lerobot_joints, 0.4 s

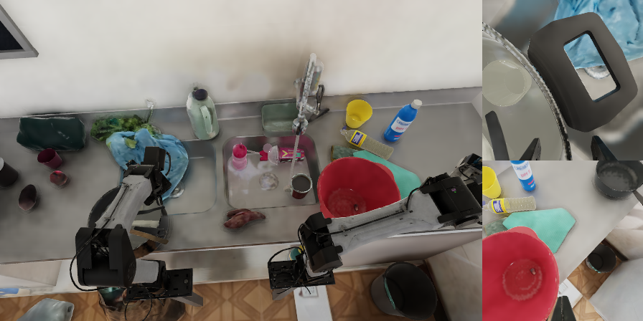R joints -82 80 102 -77 -24 -30, 110 -530 348, 47 -46 -76, -70 -71 0, 0. L joints -6 82 56 -51 -17 -46, 285 249 107, 24 26 -93, 67 -74 -4, 45. Camera -129 -40 988, 51 -2 -86, -7 -100 -2
{"right_j1.pos": -82.2, "right_j2.pos": 80.4, "right_j3.pos": 101.7, "right_j4.pos": -77.1, "right_j5.pos": -23.6, "right_j6.pos": -30.3, "right_grip.pos": 0, "left_j1.pos": -6.0, "left_j2.pos": 81.9, "left_j3.pos": 55.7, "left_j4.pos": -51.2, "left_j5.pos": -16.6, "left_j6.pos": -46.4, "left_grip.pos": 47}

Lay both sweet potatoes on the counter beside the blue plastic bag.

{"right_j1.pos": -82.2, "right_j2.pos": 80.4, "right_j3.pos": 101.7, "right_j4.pos": -77.1, "right_j5.pos": -23.6, "right_j6.pos": -30.3, "right_grip.pos": 0, "left_j1.pos": -11.5, "left_j2.pos": 73.8, "left_j3.pos": 69.7, "left_j4.pos": -68.8, "left_j5.pos": -18.0, "left_j6.pos": -48.6, "left_grip.pos": 48}
